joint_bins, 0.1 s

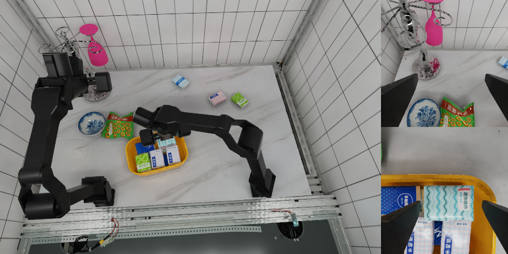R joints 64 114 91 -57 13 51, 215 59 96, 27 7 -96, 22 -98 0, 80. L joints 0 69 74 -43 -1 0, 351 306 306, 79 1 -62, 1 -100 -1, 86. Camera -169 -16 893, 47 -3 -88, -6 -100 0

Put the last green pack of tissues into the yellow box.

112 116 112 134 124 107 238 128 128 128 128 128 128 255
